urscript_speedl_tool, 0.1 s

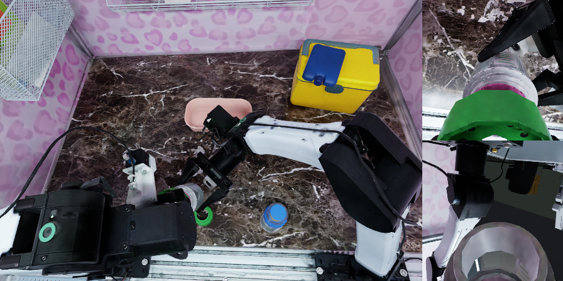R -92 549 145, -72 18 -67, 69 14 -71, 66. L -118 473 103, 17 90 41, 95 -26 17, 68. Camera 699, -7 88 46, 100 8 0

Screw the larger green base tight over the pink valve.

speedl(in_tool([0.000, 0.000, 0.000, 0.00, 0.00, 0.00]), a=5) # right
rq_move(188) # right
speedl(in_tool([-0.001, 0.003, -0.004, -0.02, -0.04, 0.01]), a=5) # left
rq_move(181) # left
